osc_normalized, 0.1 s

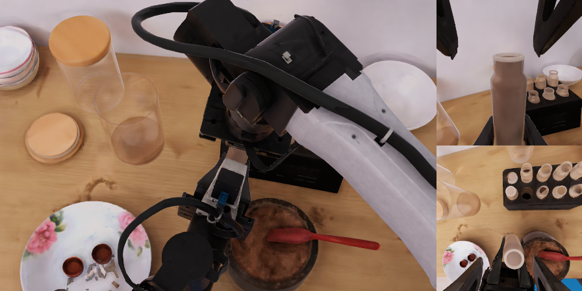R 359 -33 247, 35 1 -94, -34 -93 -14, 54. L 353 -25 163, 88 -47 0, -46 -88 -13, 29. Camera 41 42 799, 48 -7 -88, -14 -99 0

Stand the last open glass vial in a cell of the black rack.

[-0.001, 0.001, -0.015, 0.000, 0.000, 0.000, -0.18, 0.000, 0.000, 0.000, 0.000, 0.000, 0.000, 0.70]
